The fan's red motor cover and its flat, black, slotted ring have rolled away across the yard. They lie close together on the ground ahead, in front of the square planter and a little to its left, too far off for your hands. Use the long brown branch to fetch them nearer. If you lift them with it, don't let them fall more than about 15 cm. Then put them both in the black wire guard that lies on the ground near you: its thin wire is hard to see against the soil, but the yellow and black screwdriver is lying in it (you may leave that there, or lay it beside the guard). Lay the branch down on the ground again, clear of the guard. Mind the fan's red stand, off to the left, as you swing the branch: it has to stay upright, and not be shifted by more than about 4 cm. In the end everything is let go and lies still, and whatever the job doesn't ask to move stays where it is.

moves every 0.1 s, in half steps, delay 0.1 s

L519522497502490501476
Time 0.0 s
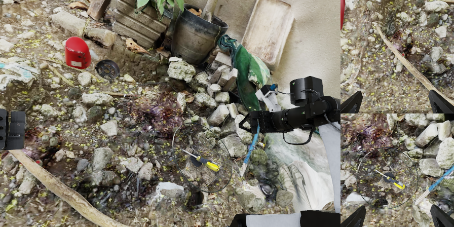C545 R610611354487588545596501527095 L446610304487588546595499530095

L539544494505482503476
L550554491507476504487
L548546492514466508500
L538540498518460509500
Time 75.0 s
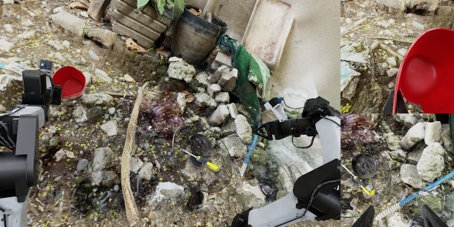C545 R641629370478587544589500546070 L438662394488542590599499513005

L499494502
L500496500
L500494500
L500496500
L500496500
L500496500
L500496500
L500496500
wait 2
L500472492
L502446484
L502422478
L504398470
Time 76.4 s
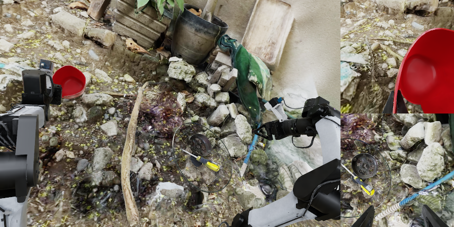C545 R641629370478587544589500546070 L438661393488543590599499513005

L519386468
L533394463499502502496
L555426463492504500496
L577458460486508498496
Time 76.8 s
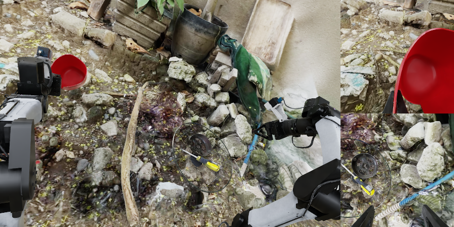C545 R641629370478587544589500546070 L440643391488538592599500513005

L593482461480508499496
L570500463480506499496
L564500461482504499496
L563496459482502499496
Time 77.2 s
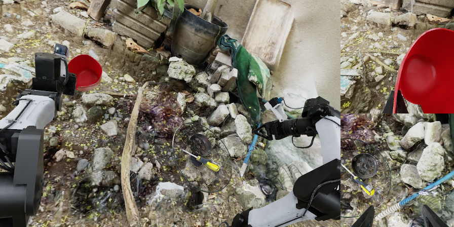C545 R641629370478587544589500546070 L455640389495543590600500505005

L574490456482502499496
L565484459485502500496
L569482458485504500496
L565486457483502502496
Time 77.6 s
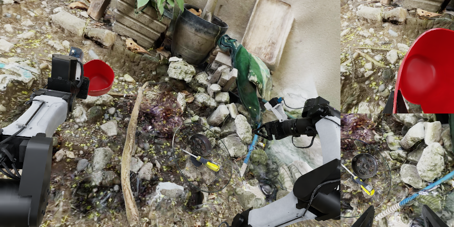C545 R641629370478587544589500546070 L466638386499548588600500502005

L572488455481504501496
L560488460485502502496
L562478461487504501496
L564468461489502501496
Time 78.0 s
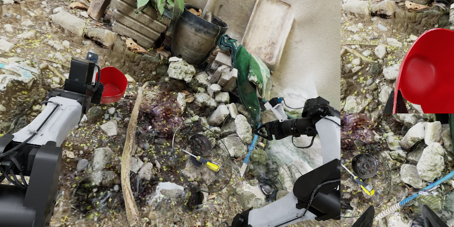C545 R641629370478587544589500546070 L478639382502554584600500497005

L572462461487502501496
L559460466491502502496
L559460464491502502496
L558466460489502501496
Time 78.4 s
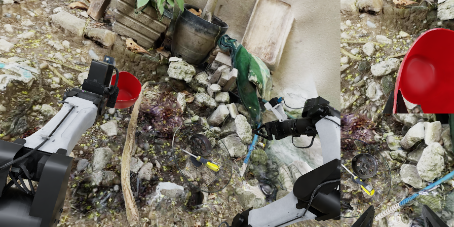C545 R641629370478587544589500546070 L490636380506558581600499493005

L565466457489502503496
L555468463491502502496
L556470459491502502496
L555472459489502501496
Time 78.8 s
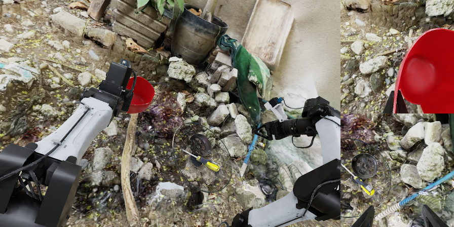C545 R641629370478587544589500546070 L502635376510562578599499489005

L564470455489502503496
L554472461491502502496
L555480459491502502496
L553490456489502503496
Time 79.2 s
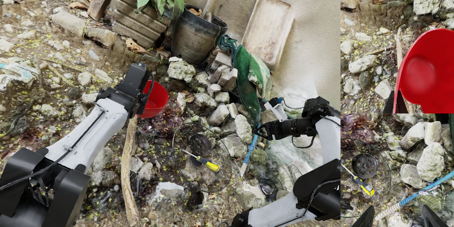C545 R641629370478587544589500546070 L514632373514564576599498484005

L562492454489502503496
L552492462491502504496
L552498460489502503496
L550508460488500505496
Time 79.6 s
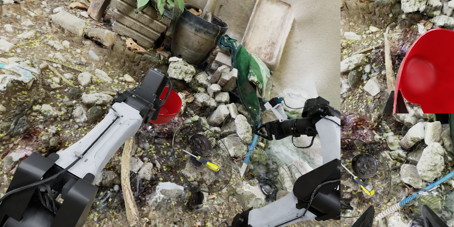C545 R641629370478587544589500546070 L525629368517565574598496480005

L559514458486500505496
L551520464488502507496
L553526464486502507496
L549526463486500507496
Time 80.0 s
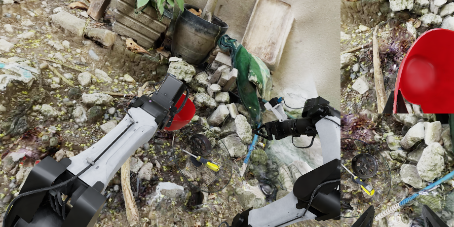C545 R641629370478587544589500546070 L537629363521566572597495476005

L558522462486500507496
L549520465488502507496
L551520464488502507496
L549522463488502507496
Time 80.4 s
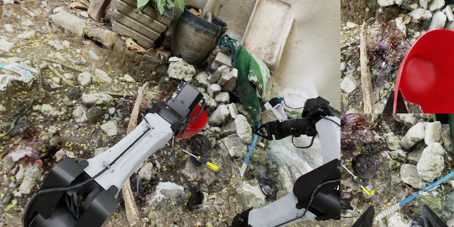C545 R641629370478587544589500546070 L548629359524568569596493473005

L558524462487502509496
L547522463489502510496
L548524461487502509496
L545524462487500509496
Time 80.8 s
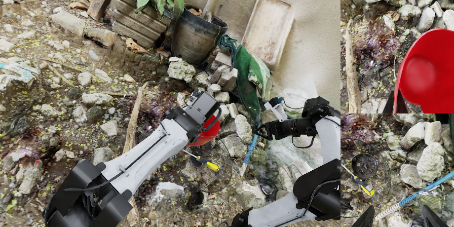C545 R641629370478587544589500546070 L559630354528570566595492469004

L555522463487500509496
L543524464489502510496
L543532462489502511496
L543538462489502511496
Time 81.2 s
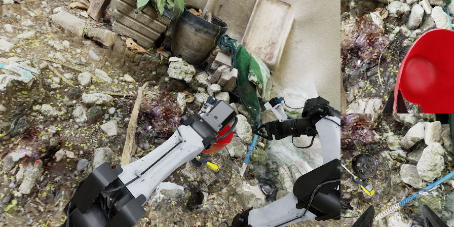C545 R641629370478587544589500546070 L571631350531571563593490466004

L546536469489500511496
L539552469489500511496
L523562475488498513496
L507566481490496514496
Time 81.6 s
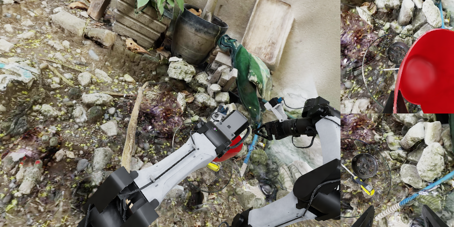C545 R641629370478587544589500546070 L581635346533573560592489463004

L494550490493496512496
L494546492494496513496
L494544490495496511496
L498548491495496511496
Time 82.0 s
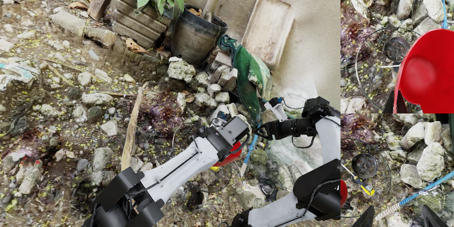C545 R641629370478587544589500546070 L582639346531575559593489464004

L498552491495498511496
L496550491494498513496
L494550492494498513496
L496548493495498511496
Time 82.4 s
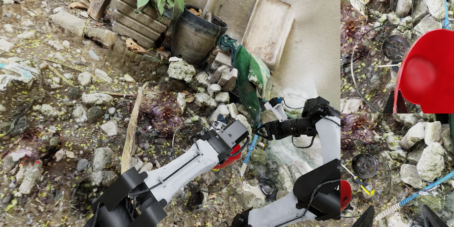C545 R641629370478587544589500546070 L583642345531576558593489464004

L496544491495498511496
L494538490497498512496
L492536492497498512496
L490532491497496512496
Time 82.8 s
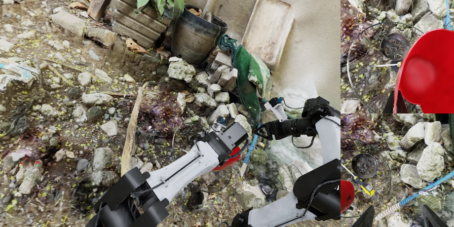C545 R641629370478587544589500546070 L585644345531576557593489464004

L486532492497496512496
L485532494497496512496
L486532492497498512496
L486530492497498512496
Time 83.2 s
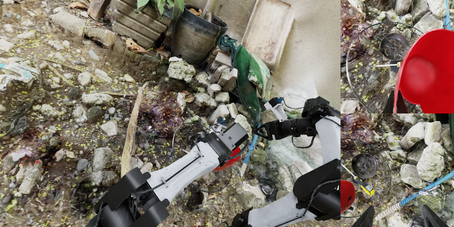C545 R641629370478587544589500546070 L585644345531576558593489465004

L486530492497498512496
L486526492497498512496
L486526492497498512496
L486526492497498512496
L486526492497498512496
L486526492497498512496
L486524492497498512496
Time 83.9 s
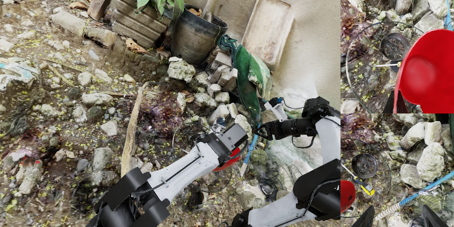C545 R641629370478587544589500546070 L584645345530576558593490465004

L489520493495498509496
L491514495496500507496
L493512496497500505496
L493508496
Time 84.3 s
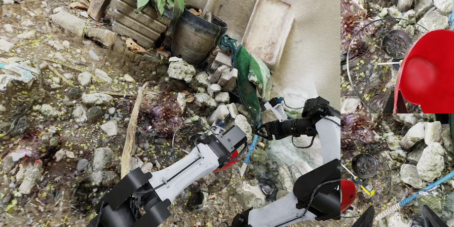C545 R641629370478587544589500546070 L584647345528577557593492465004

L493506496
L493506496
L493506496
L495504497
L495504497
L495504497
L495504497
L495504497
L495504497
L494502498
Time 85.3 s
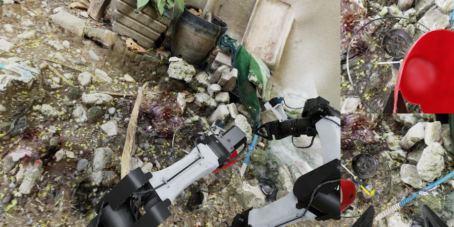C545 R641629370478587544589500546070 L583648344527577557594492466004

L496502499
hold
hold
L490524491490498508497
L484546483477496515497
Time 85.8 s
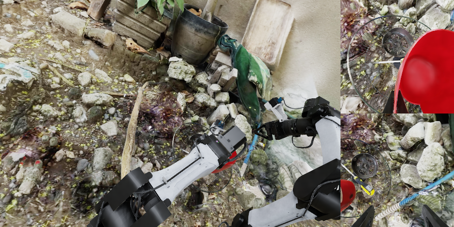C545 R641629370478587544589500546070 L583648344527578556594493466004

L480560480473496518497
L481562478473496518496
L481550478478498511496
L487532486486498505497
